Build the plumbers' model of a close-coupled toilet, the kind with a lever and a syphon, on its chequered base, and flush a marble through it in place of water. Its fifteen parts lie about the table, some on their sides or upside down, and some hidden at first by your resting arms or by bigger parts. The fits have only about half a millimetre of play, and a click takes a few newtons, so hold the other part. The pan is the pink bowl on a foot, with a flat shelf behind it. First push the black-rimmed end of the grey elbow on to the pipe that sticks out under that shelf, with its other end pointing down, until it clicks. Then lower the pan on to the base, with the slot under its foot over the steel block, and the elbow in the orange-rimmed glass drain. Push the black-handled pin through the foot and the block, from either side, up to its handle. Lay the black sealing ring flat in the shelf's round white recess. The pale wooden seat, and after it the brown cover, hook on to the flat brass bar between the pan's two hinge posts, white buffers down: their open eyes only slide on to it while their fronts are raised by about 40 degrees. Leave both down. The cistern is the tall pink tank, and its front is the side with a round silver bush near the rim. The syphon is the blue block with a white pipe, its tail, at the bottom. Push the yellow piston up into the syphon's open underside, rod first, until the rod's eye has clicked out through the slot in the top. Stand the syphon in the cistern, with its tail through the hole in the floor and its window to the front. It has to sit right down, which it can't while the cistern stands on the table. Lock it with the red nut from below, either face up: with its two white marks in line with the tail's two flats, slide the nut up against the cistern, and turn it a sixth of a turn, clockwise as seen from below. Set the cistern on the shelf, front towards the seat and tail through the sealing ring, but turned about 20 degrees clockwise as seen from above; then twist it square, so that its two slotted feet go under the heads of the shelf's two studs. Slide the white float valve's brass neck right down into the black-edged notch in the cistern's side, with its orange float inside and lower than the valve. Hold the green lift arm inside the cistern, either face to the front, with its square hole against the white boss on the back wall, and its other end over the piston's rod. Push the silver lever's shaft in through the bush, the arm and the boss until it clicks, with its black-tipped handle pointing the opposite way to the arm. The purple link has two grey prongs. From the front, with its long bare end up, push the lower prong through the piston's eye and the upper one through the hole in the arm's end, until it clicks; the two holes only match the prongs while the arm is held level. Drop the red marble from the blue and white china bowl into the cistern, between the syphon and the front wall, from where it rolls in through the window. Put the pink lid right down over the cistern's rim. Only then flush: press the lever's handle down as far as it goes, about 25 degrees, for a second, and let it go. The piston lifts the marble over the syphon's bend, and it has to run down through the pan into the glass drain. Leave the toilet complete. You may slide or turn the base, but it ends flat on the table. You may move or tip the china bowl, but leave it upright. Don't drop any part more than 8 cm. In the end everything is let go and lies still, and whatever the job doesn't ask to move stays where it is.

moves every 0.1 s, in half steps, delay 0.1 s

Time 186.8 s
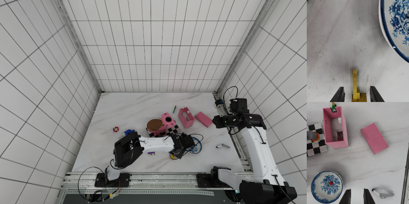C551 R592663347489584553599503516019 L541716322518597519579497439035

L493528508
L491530507
L490534505
L490534505
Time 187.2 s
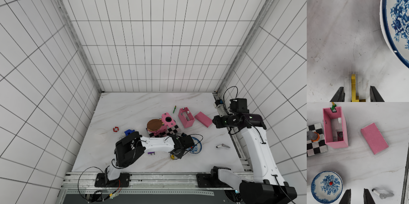C551 R592663347489584554599503516019 L542719323518596519579497439035

L490528505
L490520505
L488516504
L486516503
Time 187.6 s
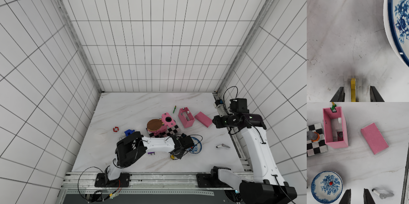C551 R592663347489584554599503516019 L542720323518596519579497439035

L487516502
L487516502
L489512503
L495508501
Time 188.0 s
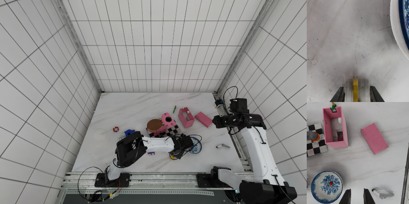C551 R592663347489584554599503516019 L541722323517597519579498439035

L498504499
hold
hold
hold
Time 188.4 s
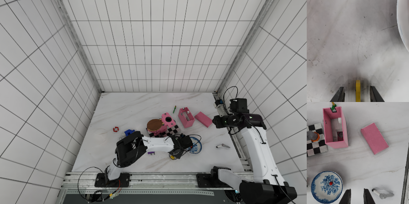C551 R592663347489584554599503516019 L540722324517597519579498439035

L499502497499500502466
L499502497499500502466
L499500497499500502486
hold
